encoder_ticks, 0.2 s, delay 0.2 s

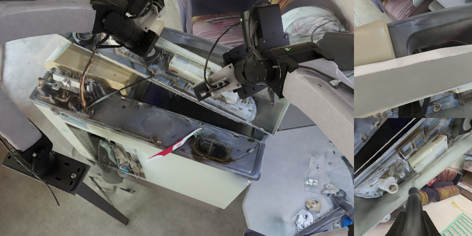R joints 37 91 72 -36 0 -104, 331 -56 173, 45 35 -82, 50 66 55, 24. L joints -20 93 63 -30 -2 -5, 378 184 113, 48 -12 -87, -26 -97 -1, 0. Camera -76 -77 705, 42 16 -89, 36 -93 0
2466,3087,2873,1638,2051,868,24,1821,3107,2768,1710,2025,1995,0

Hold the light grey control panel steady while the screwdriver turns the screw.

2466,3097,2877,1633,2051,868,0,1819,3112,2758,1704,2022,1994,1
